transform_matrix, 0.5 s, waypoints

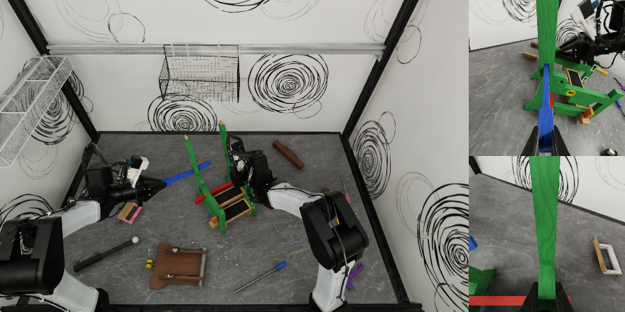R 457 -64 134, 74 45 -50, 52 -85 0, 14. L 366 175 160, 44 -86 -26, -80 -50 32, 14. Camera -125 -53 897, 64 -1 -77, -1 -100 1
right matrix: 0.422 0.519 0.743 0.457 0.259 -0.854 0.450 -0.064 0.869 0.002 -0.495 0.134; gripper: 0.014
left matrix: 0.404 -0.804 0.438 0.366 -0.071 -0.505 -0.860 0.175 0.912 0.316 -0.261 0.160; gripper: 0.014

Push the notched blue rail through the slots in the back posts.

right matrix: 0.422 0.520 0.743 0.457 0.260 -0.854 0.450 -0.064 0.869 0.003 -0.495 0.134; gripper: 0.008
left matrix: 0.398 -0.812 0.427 0.379 -0.069 -0.491 -0.868 0.160 0.915 0.316 -0.252 0.161; gripper: 0.000
